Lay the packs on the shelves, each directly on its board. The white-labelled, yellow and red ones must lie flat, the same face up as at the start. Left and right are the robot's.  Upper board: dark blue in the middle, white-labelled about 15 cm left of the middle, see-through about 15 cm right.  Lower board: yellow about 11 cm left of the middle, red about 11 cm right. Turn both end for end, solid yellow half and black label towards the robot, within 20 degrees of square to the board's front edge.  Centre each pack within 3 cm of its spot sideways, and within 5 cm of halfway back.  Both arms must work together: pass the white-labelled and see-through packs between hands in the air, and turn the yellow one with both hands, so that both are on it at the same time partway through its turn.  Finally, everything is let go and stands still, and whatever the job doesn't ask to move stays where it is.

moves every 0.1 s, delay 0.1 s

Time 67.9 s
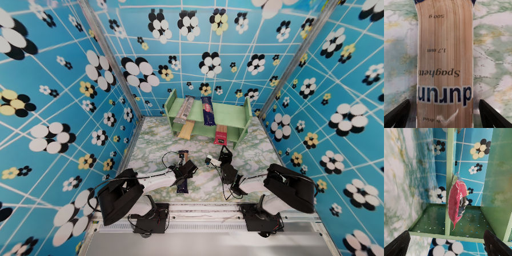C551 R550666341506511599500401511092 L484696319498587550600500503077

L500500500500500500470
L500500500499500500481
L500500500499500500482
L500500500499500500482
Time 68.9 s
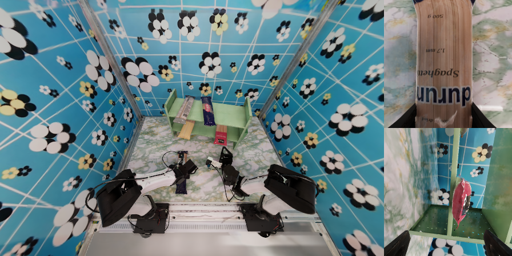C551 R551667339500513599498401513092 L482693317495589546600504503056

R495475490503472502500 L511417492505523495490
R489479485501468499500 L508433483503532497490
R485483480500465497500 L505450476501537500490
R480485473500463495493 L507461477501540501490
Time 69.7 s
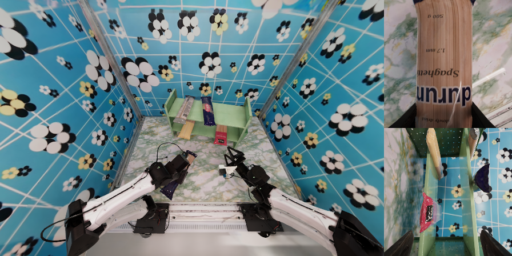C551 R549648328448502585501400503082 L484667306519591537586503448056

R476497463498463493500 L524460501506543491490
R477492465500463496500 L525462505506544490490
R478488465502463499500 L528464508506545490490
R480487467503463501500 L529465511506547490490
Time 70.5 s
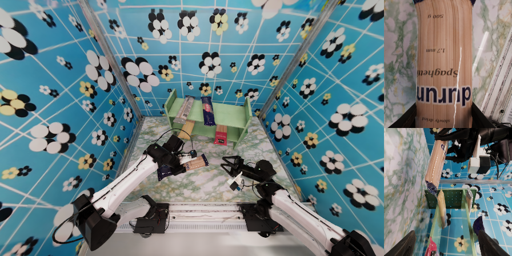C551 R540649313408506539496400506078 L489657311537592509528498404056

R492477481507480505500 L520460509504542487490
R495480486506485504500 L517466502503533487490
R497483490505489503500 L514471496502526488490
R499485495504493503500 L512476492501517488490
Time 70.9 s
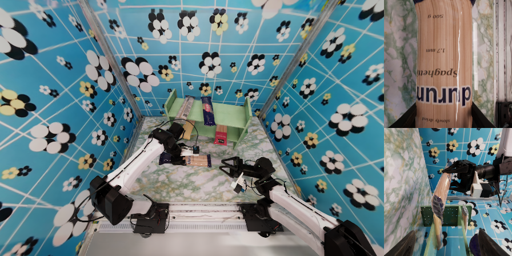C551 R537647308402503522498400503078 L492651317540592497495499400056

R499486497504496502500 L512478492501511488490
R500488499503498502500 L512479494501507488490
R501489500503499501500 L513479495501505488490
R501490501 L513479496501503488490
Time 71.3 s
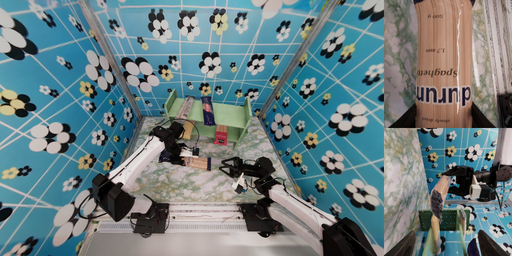C551 R537646307402501518499400502078 L491651315540591493485499401056

R501490501 L513479497501503488490
R501492501 L512480497501502489490
R501495500 L510484497500502491490
L508488496500501493490
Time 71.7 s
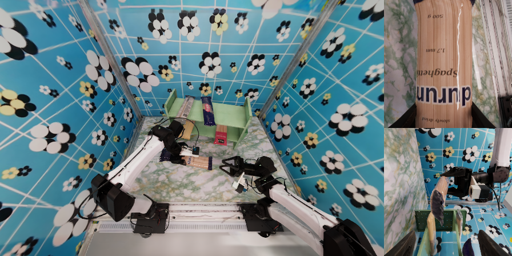C551 R537643307402500517500400499078 L493648316544589493484500401056

L505492496500501495490
R500502501 L503495497500500497490
L501497498
hold
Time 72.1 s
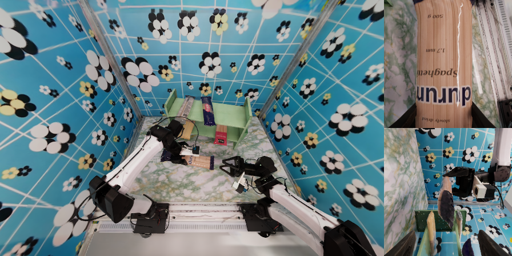C551 R537643307401500517500400499078 L495645315549587492483501402056

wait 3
R495500502
R490500503
R477500505500501500492
R466500507501501501492
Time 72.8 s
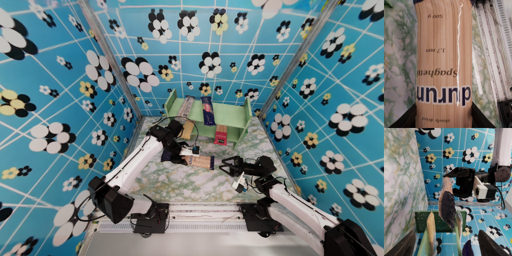C551 R536643307401500516500400500076 L495645315549587492482501402056

R459498511502503501491
R459495515503505502495
R465491515504506503494
R471488514506506504500
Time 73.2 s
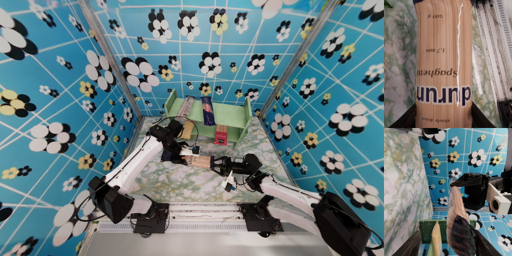C551 R522646308401504512496400504065 L495645315549587492483501402056

R480490511505506504500
R486492508504505504500
R493492505503504503460
R497492504503503503460
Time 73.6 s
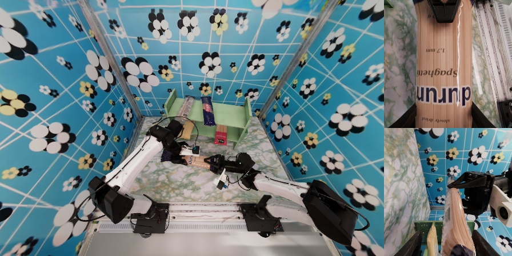C551 R516646311401503516497400502054 L495645315549587492483501401056

R499493502502502503460
R500500501500502501473
R500500501500502501475
R500500501500502501475
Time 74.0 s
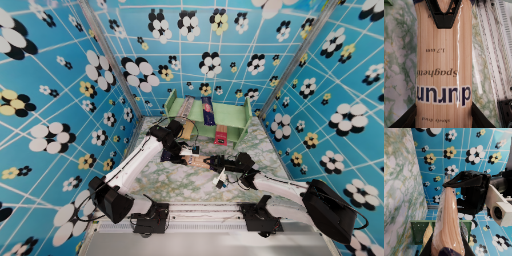C551 R515644311401501516499400500025 L494645315548587493483501401056

R500500501500501501476
L501500500500501500538
L501500500500501499538
R500497500 L500501500500500500527
R499481499506499505490 L497504500
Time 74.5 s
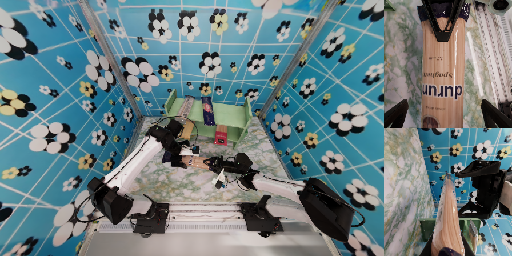C551 R515651312402508519493401508025 L496644315551586493483502402092

R498469497511498508490 L496506501499500504500
R498468497511497509490 L496506501499500504500
R498468497511497509490 L495503501498500502500
R498471498510497508490 L495500501
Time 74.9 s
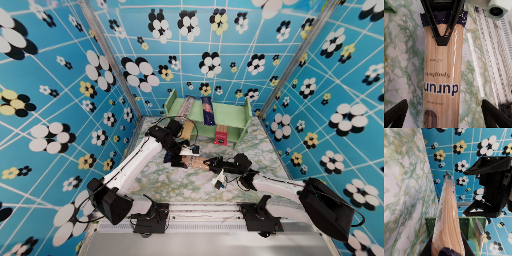C551 R516651312402509520493401509025 L496644315552585493483503402093

R498477498508498506490 L494490501498500497500
R499484499506499504490 L493482501497500493500
R501493503503503502490 L493471497496499488500
R503500507501507500490 L496462491495499485500
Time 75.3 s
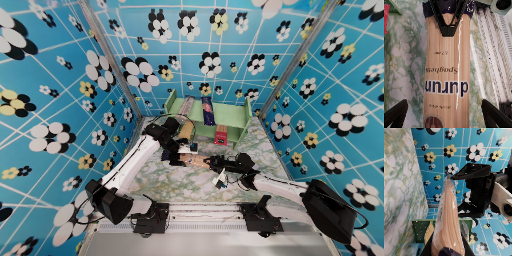C551 R515644311402500518500400500025 L494640316555583495484504401093

R508502515499516499490 L501458478495496485500
R514501521498525499490 L506455467496493486500
R522488519498532499490 L508458460496490489500
R530482515496536498490 L510461460495488491500
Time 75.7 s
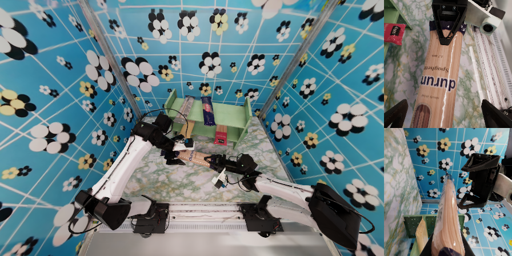C551 R516638313404495527504400495025 L493628312565576497490505401093

R535475508494536497490 L511469465494487493500
R536472506493535496490 L511475472493485495500
R536469511491536494490 L510478477495484496500
R537465516491537493490 L509480481497483498500
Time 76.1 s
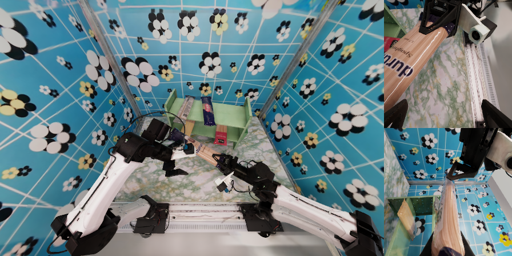C551 R524620309414487549510401491025 L497618298571570500498502400093

R539465528491540492490 L508480484498482498500
R541467537490543491490 L507480488499481498500
R541480551490545491490 L506480491500479498500
R539492560490545491490 L506480493501478498500
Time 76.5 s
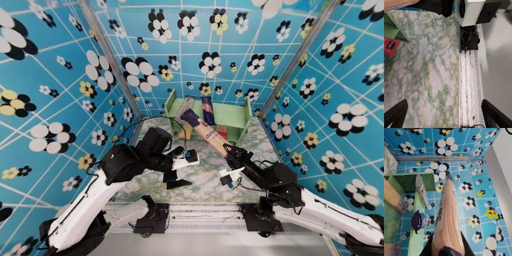C551 R533599312433486573511401491025 L499612288572569505507499400093

R535510566490543490490 L505482496501476497500
R533520569490542490490 L503483500502475497500
R532524569491540492490 L496490512502471498500
R531523567493538495490 L489495521502469498500
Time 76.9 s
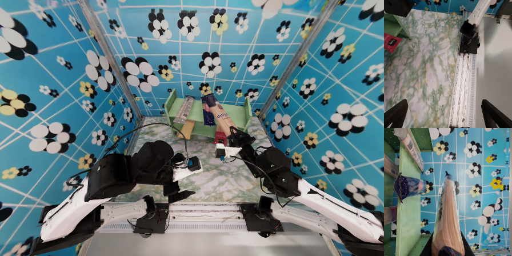C551 R544598334472496596501400497025 L501608279570570514520499402093

R531521565496536498490 L480501534502471499500
R532519564499536501490 L475506539502476500500
R529525553500532503490 L475511539501482501500
R527531543501528503490 L478513533501489502500
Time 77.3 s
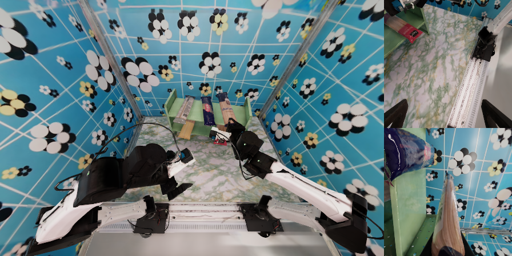C551 R550606353501502600496400502025 L494608288566569531543499410093

R520536524501519503490 L485512524500497502500
R514540512501513503490 L489510519500501502500
R510541503500508502490 L493508513500503501500
R507543502499506500490 L495508510500503501500
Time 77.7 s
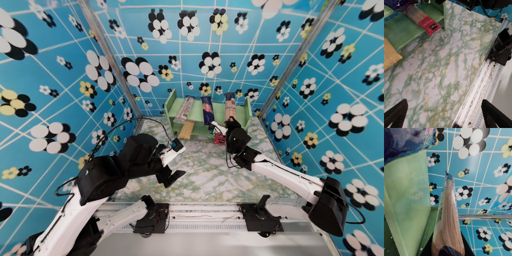C551 R554613361517499598500400499024 L487610297561570538553499415093

R506538502497505498490 L497508506500504501500
R505532502497504498490 L499507506500503502500
R505525502497504497490 L500506504501503502500
R505522501496504497490 L501505503
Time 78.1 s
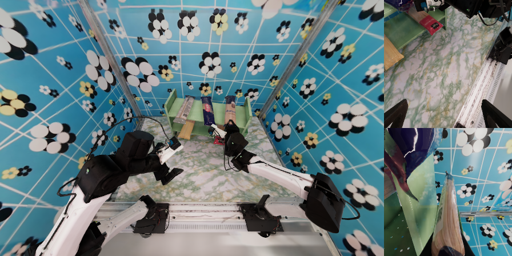C551 R555619361519497598502400497024 L485611298562570536552499414093

R505523502495504496490 L501504503
R505525502494504495490 L501504504
R504526502493503495490 L501505504
R504526502493503494490 L501504504
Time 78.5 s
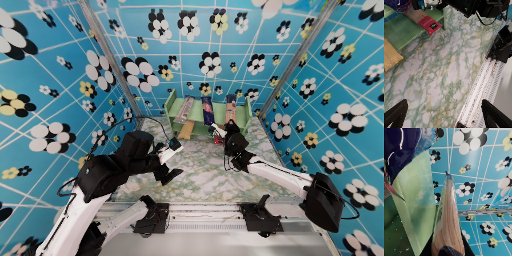C551 R555618361520496598504400495024 L485611298562570536550500414093

R503524502493503495490 L501503504
R502519501495502496490 L501501503
R502510500497501497490 L501501503
R502504499 L501500503
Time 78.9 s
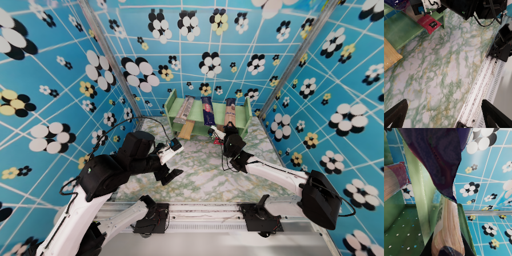C551 R556624361522499598500400499024 L485612298562571535550499413093

L500499503
L500498503
L500499502
L500499502
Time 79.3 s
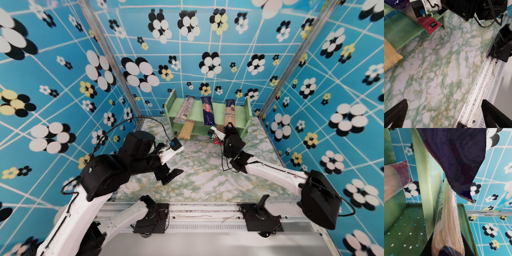C551 R556625361522500598499400500024 L485612298562570535550500413093

hold
hold
hold
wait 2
R501498500500500500540
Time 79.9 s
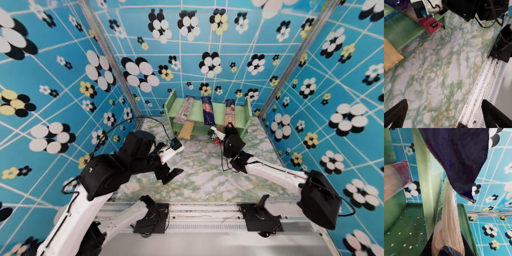C551 R556625361522500598498400500024 L486612299561570536550500414093

R501498500500500500540
R501499500500500500540
R499509502496500497531
R498515503495500496526
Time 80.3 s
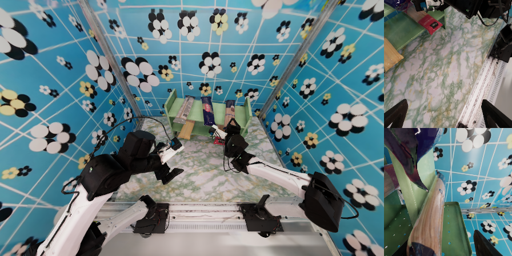C551 R557620360522496597503400495074 L485612299561570536550500414093

R498516503494500496512
R498516503494500496500
R498515503494500496500
R497513502496500497500
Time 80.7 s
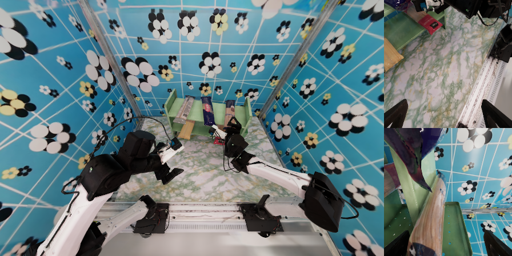C551 R557621360522497598501400497092 L485612299561570536550500414093

R498512499497500498500
R499512496
R501509486500498500500
R503509478500496500500
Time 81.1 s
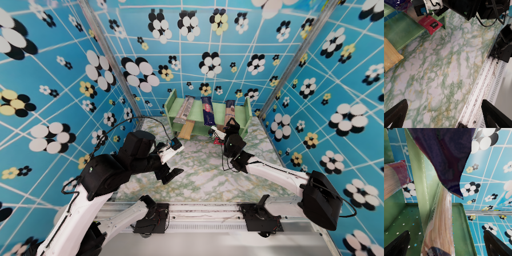C551 R556625361522500598499400501092 L485612299561570536550500414093

R505506456501491501500
R506498438502487502500
R506496441502487502500
R505499455501490501500
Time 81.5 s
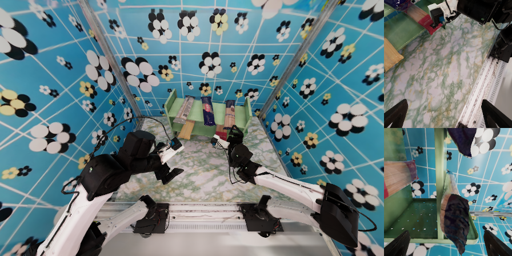C551 R558626347513500599499400500092 L485612299561570536550500414093

R502506478499495499500
R500514490497497497500
R499513496498499497500
R500510496
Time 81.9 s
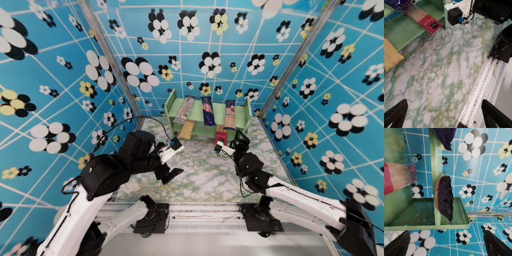C551 R559624340507499600501400499092 L485612299561570536550500414093

R500507497
R500505497
R500503497
R500500498
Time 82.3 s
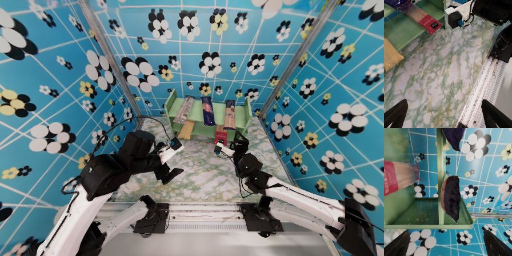C551 R559627339507500600499400500092 L485612299561570536550500414093

R500498498
R501496499
R501497499
hold
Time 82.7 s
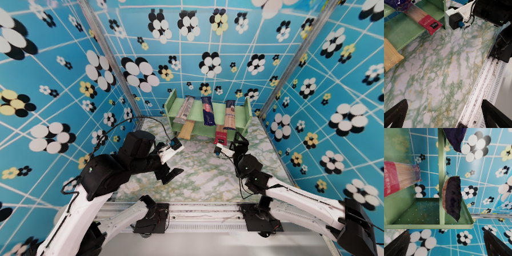C551 R558627339506500600499400500092 L485612299561570536550500414093

hold
hold
hold
hold
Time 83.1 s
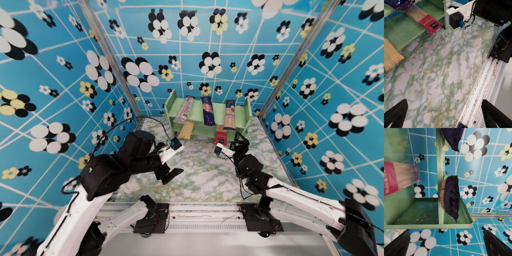C551 R559626339506499600500400499092 L485612299561570536550500414093

hold
hold
hold
hold
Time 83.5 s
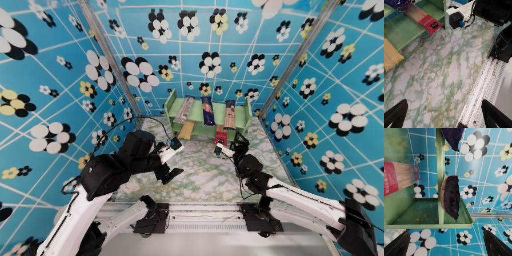C551 R559626339506499600500400499092 L485612299561570536550500414093

hold
hold
hold
hold
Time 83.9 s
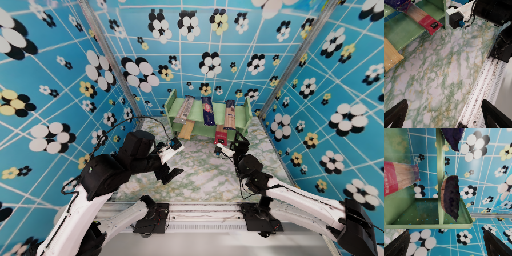C551 R559626339506499600500400499092 L485612299561570536550500414093

hold
hold
hold
hold
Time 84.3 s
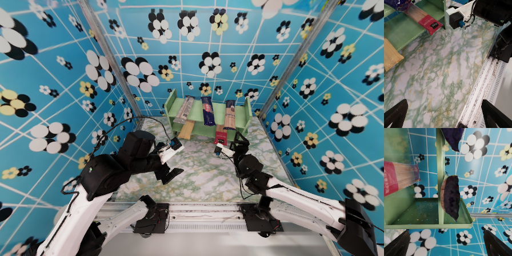C551 R559626339506499600500400499092 L485612299561570536550500414093

done
